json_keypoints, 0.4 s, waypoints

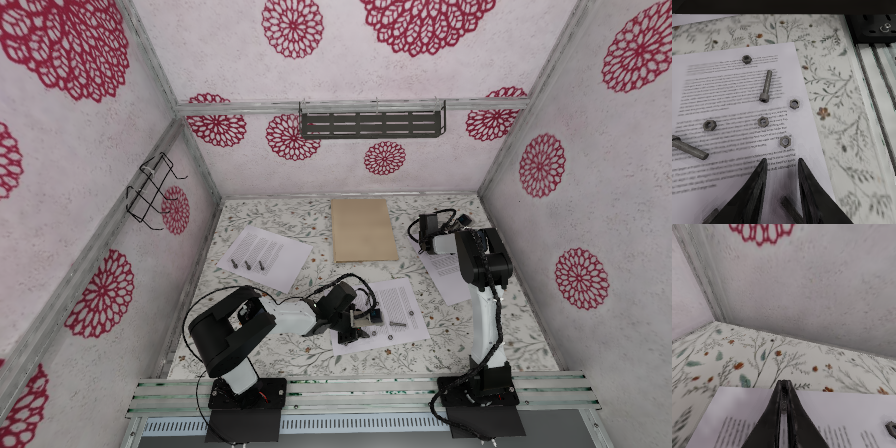R 490 -414 50, 31 -93 -21, -95 -31 1, 6. L 160 -19 25, 0 -68 -73, -100 0 0, 33. Camera -125 61 880, 63 0 -77, -1 -100 -1
{"right": {"points": [453.8, -302.5, 75.8, 503.0, -409.8, 50.3, 477.9, -418.1, 50.5]}, "left": {"points": [160.0, 63.1, 112.9, 133.8, -18.6, 24.9, 186.6, -18.6, 25.1]}}

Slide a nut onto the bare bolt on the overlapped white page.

{"right": {"points": [454.7, -300.1, 72.8, 499.2, -409.9, 50.9, 480.1, -415.8, 50.8]}, "left": {"points": [159.4, 55.5, 117.7, 130.1, -31.7, 36.1, 183.1, -35.1, 38.0]}}
